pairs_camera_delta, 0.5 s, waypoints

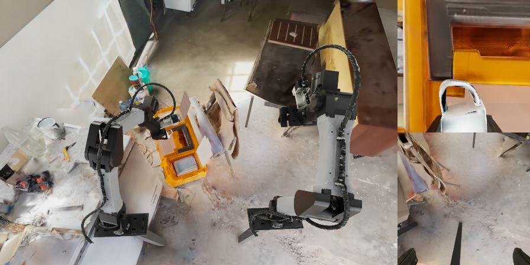R 336 -45 742, 2 10 100, 100 -4 -1, 93. L -172 10 1052, 34 39 86, 36 79 -50, 42. Camera 926, -3 -53 -85

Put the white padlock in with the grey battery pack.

R: rotation rx=+0.0 ry=-0.1 rz=+0.0 | L: position x=+6 y=-64 z=-33 rotation rx=+2.4 ry=-9.7 rz=-19.1 grip=-42
